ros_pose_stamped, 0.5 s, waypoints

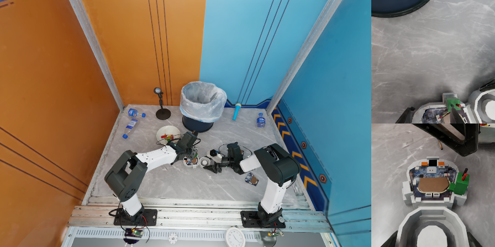R 283 -50 20, 14 90 -41, 99 -17 -2, 62. L 335 38 77, 53 -32 -79, -50 -87 2, 40. Camera -119 75 865, 64 0 -77, 1 -100 1
right_pose: {position: {x: 0.2827, y: -0.0497, z: 0.0197}, orientation: {x: -0.646, y: -0.536, z: -0.409, w: 0.358}}
right_gripper: {position: 0.0621}
left_pose: {position: {x: 0.3353, y: 0.0377, z: 0.0772}, orientation: {x: 0.915, y: -0.240, z: 0.312, w: 0.091}}
left_gripper: {position: 0.0395}

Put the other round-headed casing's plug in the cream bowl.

right_pose: {position: {x: 0.2860, y: -0.0585, z: 0.0072}, orientation: {x: -0.676, y: -0.522, z: -0.393, w: 0.342}}
right_gripper: {position: 0.0208}
left_pose: {position: {x: 0.3160, y: 0.0237, z: 0.0844}, orientation: {x: 0.915, y: -0.219, z: 0.329, w: 0.087}}
left_gripper: {position: 0.0427}
